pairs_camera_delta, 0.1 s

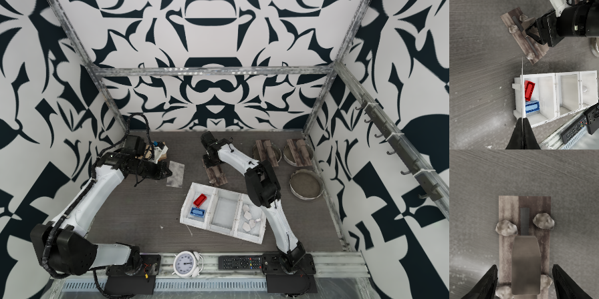R -60 68 1003, -14 29 95, 93 -29 22, 58. L -228 99 791, 50 26 82, 86 -7 -51, 2. Camera 897, 0 -63 -78

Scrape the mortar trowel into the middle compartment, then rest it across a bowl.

R: position x=-4 y=+5 z=+18 rotation rx=+0.2 ry=-0.1 rz=+0.1 grip=+1 | L: grip=-2
